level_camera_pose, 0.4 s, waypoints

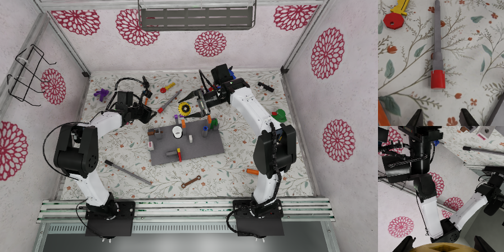R -26 653 391, -92 34 -18, 34 49 -80, 56. L -197 843 491, 51 71 49, 77 -12 -62, 38. Camera 905, -1 90 44, 100 2 0
R493663348408534482534549420056 L451711373551571549577488438038

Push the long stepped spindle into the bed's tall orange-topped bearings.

R493663348408534482534550420015 L451713374550572548577487438039
